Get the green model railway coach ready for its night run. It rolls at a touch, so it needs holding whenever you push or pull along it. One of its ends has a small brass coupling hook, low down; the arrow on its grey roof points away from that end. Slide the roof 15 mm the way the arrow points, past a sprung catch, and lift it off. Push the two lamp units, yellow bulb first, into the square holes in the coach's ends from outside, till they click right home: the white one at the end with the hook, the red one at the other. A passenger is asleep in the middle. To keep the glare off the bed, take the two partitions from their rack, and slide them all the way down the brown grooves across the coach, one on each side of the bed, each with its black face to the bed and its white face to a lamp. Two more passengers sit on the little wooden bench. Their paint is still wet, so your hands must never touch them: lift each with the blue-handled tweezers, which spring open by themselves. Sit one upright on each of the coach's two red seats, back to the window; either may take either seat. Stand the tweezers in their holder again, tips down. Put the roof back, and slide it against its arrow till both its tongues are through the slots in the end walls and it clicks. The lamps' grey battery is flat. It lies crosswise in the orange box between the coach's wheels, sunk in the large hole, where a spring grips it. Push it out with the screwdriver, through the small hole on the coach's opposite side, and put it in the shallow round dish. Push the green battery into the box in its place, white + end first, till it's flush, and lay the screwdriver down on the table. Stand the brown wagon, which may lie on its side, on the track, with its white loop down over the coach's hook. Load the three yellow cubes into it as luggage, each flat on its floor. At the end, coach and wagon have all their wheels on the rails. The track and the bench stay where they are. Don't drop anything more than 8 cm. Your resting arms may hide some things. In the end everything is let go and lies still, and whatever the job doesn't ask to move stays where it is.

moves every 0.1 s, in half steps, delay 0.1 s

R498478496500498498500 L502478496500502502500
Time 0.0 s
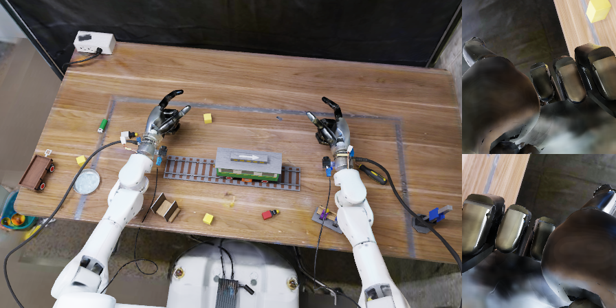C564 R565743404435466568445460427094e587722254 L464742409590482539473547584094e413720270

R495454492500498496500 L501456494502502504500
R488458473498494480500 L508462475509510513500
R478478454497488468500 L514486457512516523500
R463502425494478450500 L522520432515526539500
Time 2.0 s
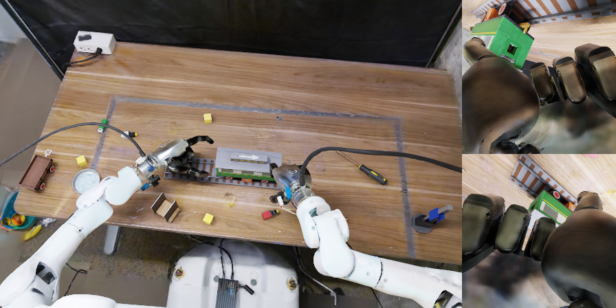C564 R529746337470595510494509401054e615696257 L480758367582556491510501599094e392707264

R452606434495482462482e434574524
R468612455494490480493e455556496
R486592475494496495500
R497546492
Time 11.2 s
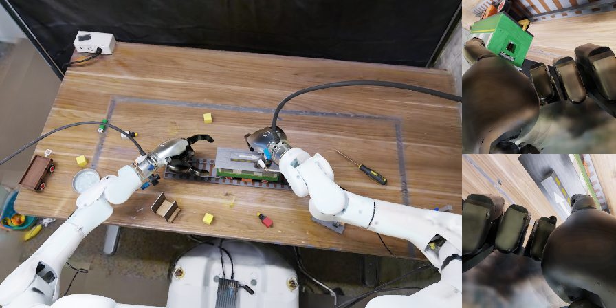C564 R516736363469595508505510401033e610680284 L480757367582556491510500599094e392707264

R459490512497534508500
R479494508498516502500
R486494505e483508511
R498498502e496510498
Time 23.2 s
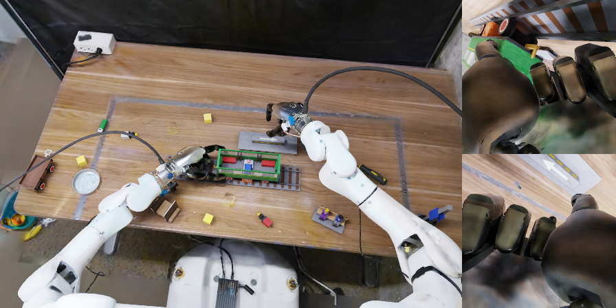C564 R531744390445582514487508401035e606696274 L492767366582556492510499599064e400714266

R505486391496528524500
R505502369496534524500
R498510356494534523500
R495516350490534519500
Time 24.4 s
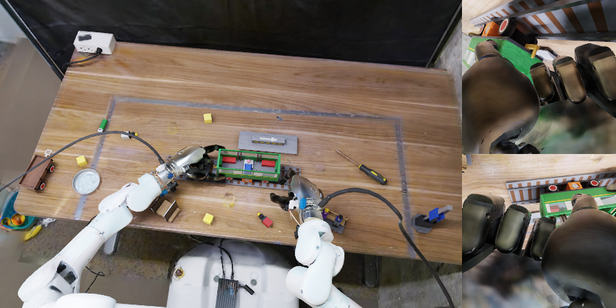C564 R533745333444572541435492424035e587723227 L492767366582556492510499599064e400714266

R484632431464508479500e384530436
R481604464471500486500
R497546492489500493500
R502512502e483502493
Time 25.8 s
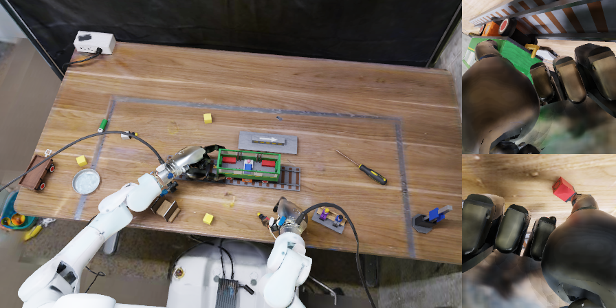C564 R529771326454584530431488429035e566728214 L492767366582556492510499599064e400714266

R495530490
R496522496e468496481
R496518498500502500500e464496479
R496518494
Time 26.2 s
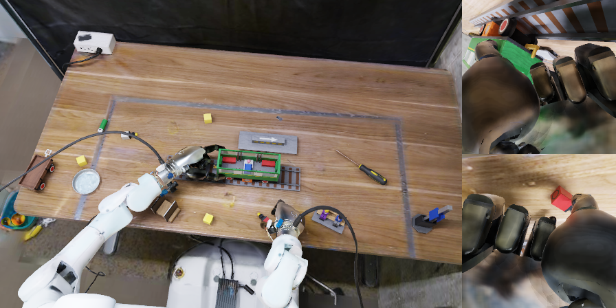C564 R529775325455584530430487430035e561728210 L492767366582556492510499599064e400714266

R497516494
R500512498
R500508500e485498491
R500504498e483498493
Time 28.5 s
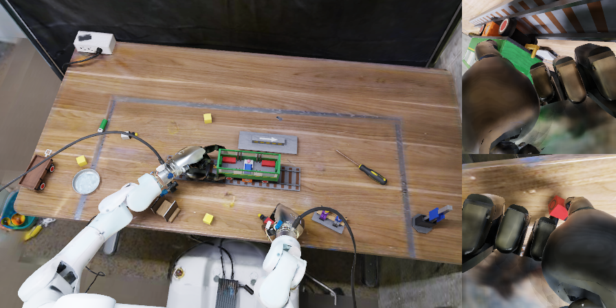C564 R528773324453585526431484429017e560727209 L492767366582556492510499599064e400714266

R569448552506476497490
R592460566506466497490
R619462580508462495490
R630460587509460493490
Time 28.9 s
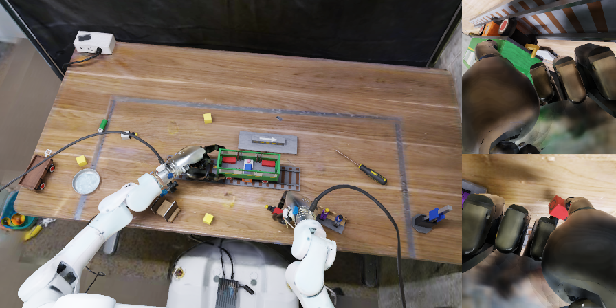C564 R539768332446583514450482415017e576726217 L492767366582556492510499599064e400714266

R612462593509462493490
R591464597509464493490
R543464605510464495490
R514466611508464495490
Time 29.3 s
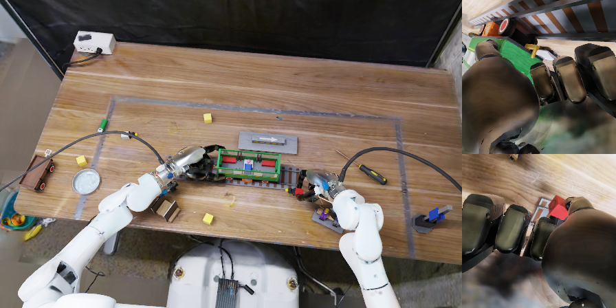C564 R553764348444583501476485404017e593721230 L492767366582556492510499599064e400714266

R492468595506470497490
R487472577506478497490
R492480545506488497490
R496486520504496498490
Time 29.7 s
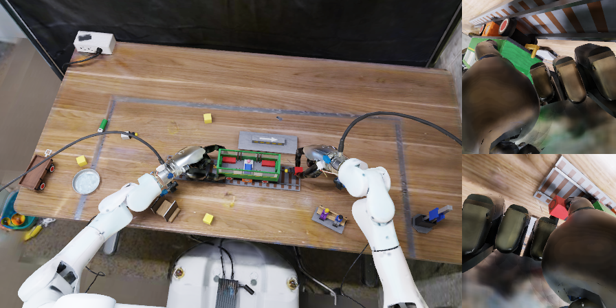C564 R552760362445583494491487401017e597718245 L492767366582556492510499599064e400714266

R499492506
R498494504
R498494504
R498494504
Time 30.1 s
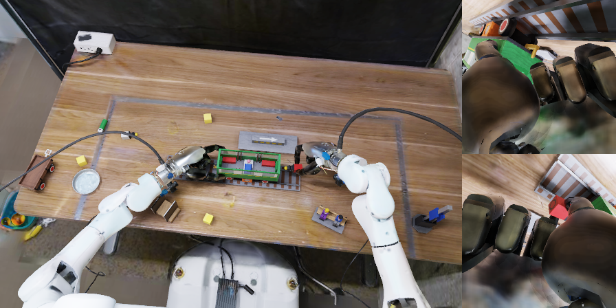C564 R552760362446584494491487401017e597718247 L492767366582556492510499599064e400714266

R498496502
hold
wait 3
R492496497500508498490
R485494493498516498490
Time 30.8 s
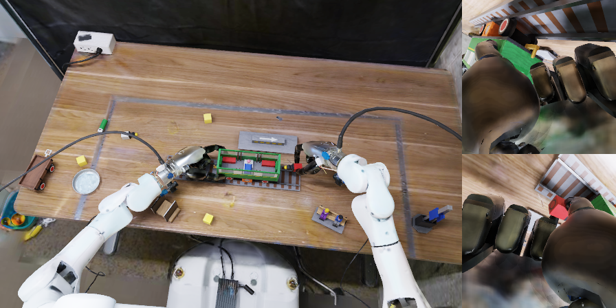C564 R552759363447585496488488401017e596718247 L492767366582556492510499599063e400714266

R471498488496512500490
R467502489496506500490
R469502495
R470500499
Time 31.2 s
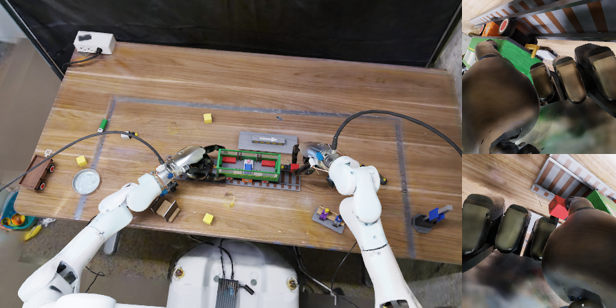C564 R547759361447585498482487403017e593720247 L492767366582556492510499599063e400714266

R474500500
R478500500
R480500500
R480502498
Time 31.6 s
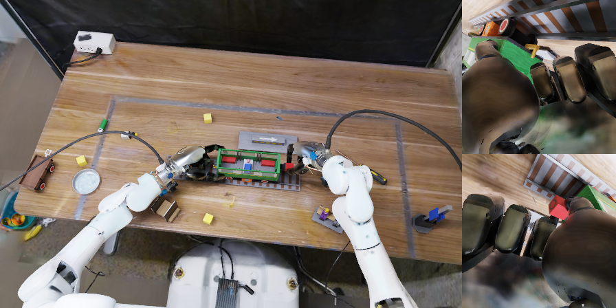C564 R544758362447585498482487402017e591721248 L492767366582556492510499600063e400714266

R480502500
R478502500
R482502498
R490502497
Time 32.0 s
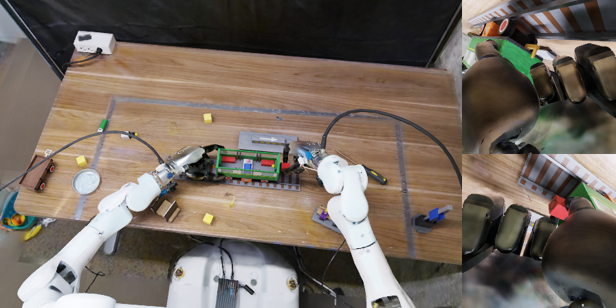C564 R541758362447585498482487402017e590721249 L491767366582556492510499600063e400714266

R496502498
hold
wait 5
R500500498 L502498500500500500528
R500500500 L502498500500500500528
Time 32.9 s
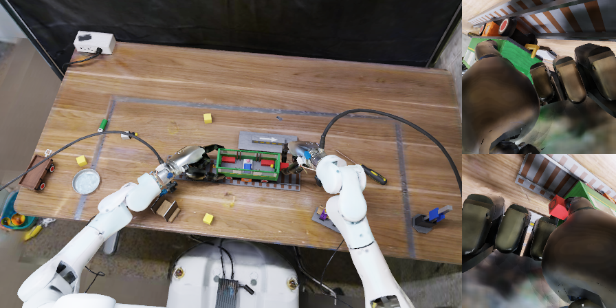C564 R540758362447585498482487402017e590721249 L492767366582556492510499600071e399713266

L476484502500500500516
L446470507
L417462517500496504500
L404460524503496508500
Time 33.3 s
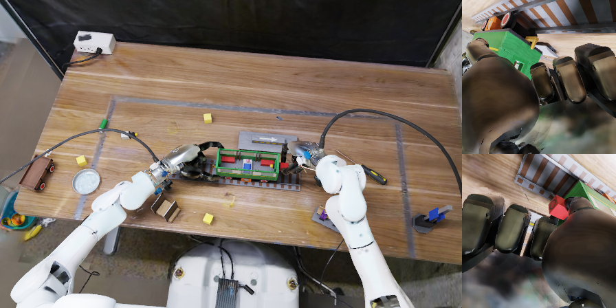C564 R540758362447585498482487402017e590721249 L484762367583556492510500600085e395710265

L389480540502492520490
L378498555502488528490
L371506561503484532486
L369508563503484532491
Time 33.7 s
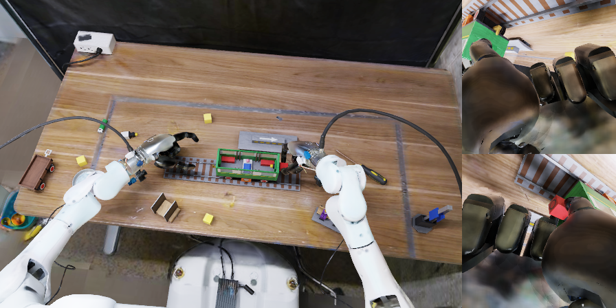C564 R540758362447585498482487403017e590721249 L462761375573568498503500600073e388702265

L367504568503484534488
L367502570503484534492
L365502570505484532487
L365502570505484532492
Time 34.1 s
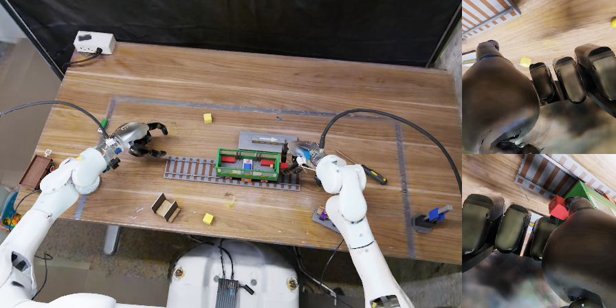C564 R540758362447585498482486403017e590721249 L437763387555583505494498600054e384696268

L367502568503484532500
L373500565503484530500
L400498553502488524487
L423498541502490518487
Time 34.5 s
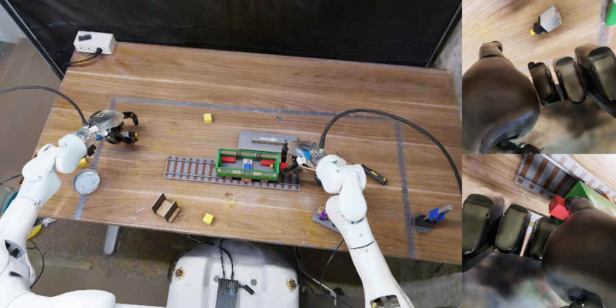C564 R540758362447585498482486403017e590721249 L414765398536593511486494599043e384693273

L462496521501494508495
L485496509
L494498503
L494498503
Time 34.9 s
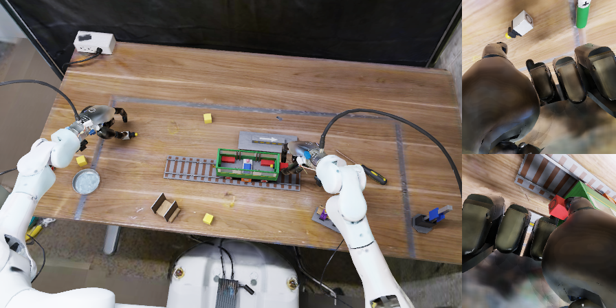C564 R540758362447585498482486403017e590721249 L410765400533594511484494598036e384692275

L494496503
L496496504
L496496504
L496498502
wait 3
L496522500500502500500
L496540500500504500500
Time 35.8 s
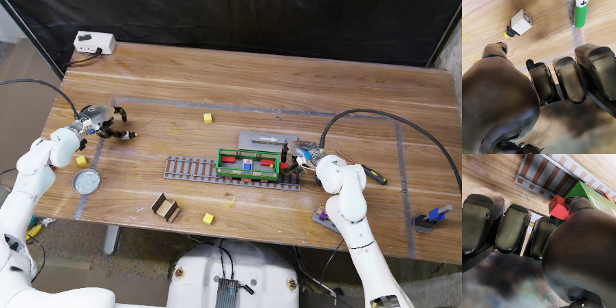C564 R540758362447585498482486403017e590721249 L409766401533594512484493598036e385692276

L496546500500504500500
L498524502
L498516504
L500516504502502500500
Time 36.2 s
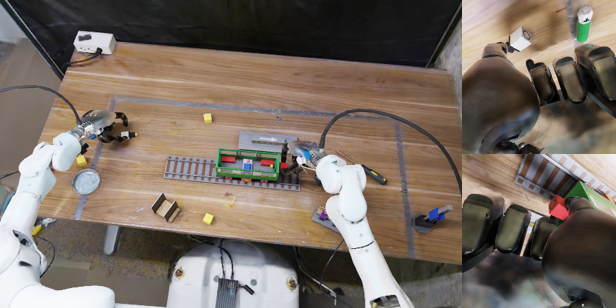C564 R540758362447585498482486403017e590721249 L408772401533594511486493599036e388695279

L500522502
L498518502500502500500
L498514502
L500512504500502500500
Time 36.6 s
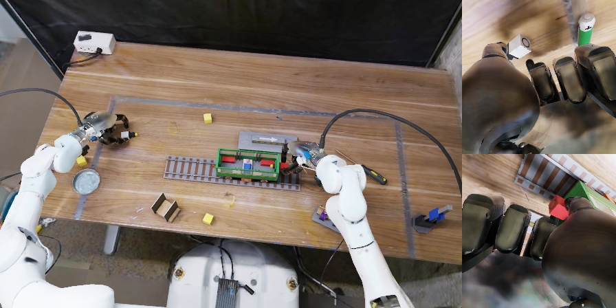C564 R540758362447585498482486403017e590721249 L408776401533594511487493599036e390696282

L500512502
L502508502
L500508502
L502504502
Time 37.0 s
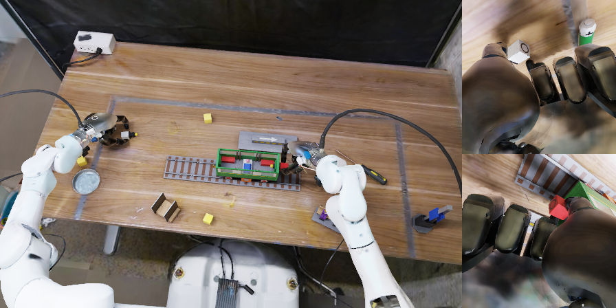C564 R540758362447585498482486403017e590721249 L407778401533594511488493599036e392696283

hold
L502498502502502500472
L502500500500502500472
L502500500500500500491
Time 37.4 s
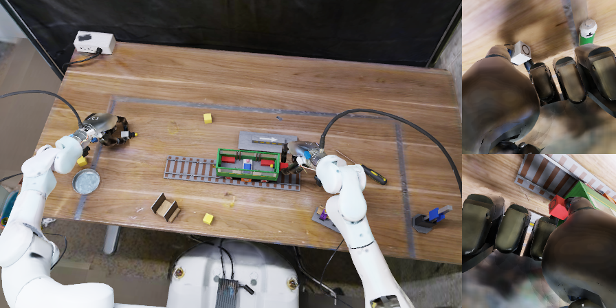C564 R540758362447585498482486403017e590721249 L407779401533594511488493599017e392696284

L502500500500500500494
L502500498500500500494
L500500498500500500494
hold
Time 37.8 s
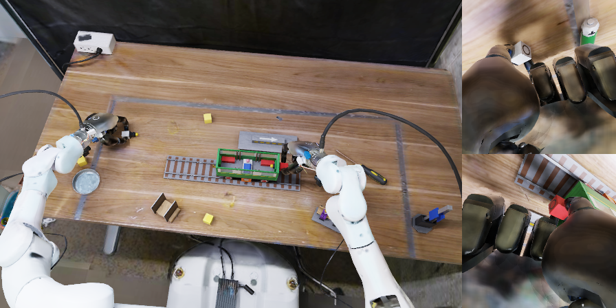C564 R540758362447585498482486403017e590721249 L408779401533594511488493599017e391696283

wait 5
L502478500
L506454497
L527452490502504500490
L548466478500506500490
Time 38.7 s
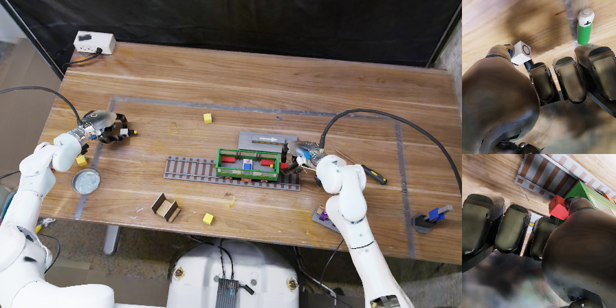C564 R540758362447585498482486403017e590721249 L409771401533594511488492599017e388694279

L583480457498508500490
L602484445500510500490
L621486435500514500490
L623488433500512500490
